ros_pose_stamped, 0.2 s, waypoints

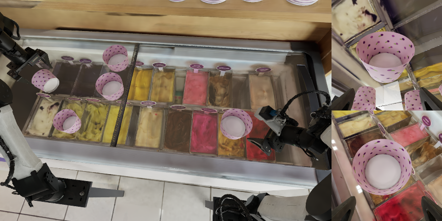R 269 -342 88, 38 59 -71, 86 -50 4, 94. L 401 485 121, -8 -15 -99, 89 -45 0, 93. Camera 28 -88 730, 40 9 -91, 11 -99 -5
right_pose: {position: {x: 0.2694, y: -0.3425, z: 0.0877}, orientation: {x: -0.799, y: -0.468, z: -0.337, w: 0.171}}
right_gripper: {position: 0.0937}
left_pose: {position: {x: 0.4014, y: 0.4849, z: 0.1213}, orientation: {x: 0.847, y: 0.524, z: -0.073, w: 0.045}}
left_gripper: {position: 0.0931}

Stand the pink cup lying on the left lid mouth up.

right_pose: {position: {x: 0.2617, y: -0.3372, z: 0.0875}, orientation: {x: -0.801, y: -0.460, z: -0.329, w: 0.194}}
right_gripper: {position: 0.0940}
left_pose: {position: {x: 0.4014, y: 0.4847, z: 0.1214}, orientation: {x: 0.847, y: 0.524, z: -0.073, w: 0.045}}
left_gripper: {position: 0.0936}
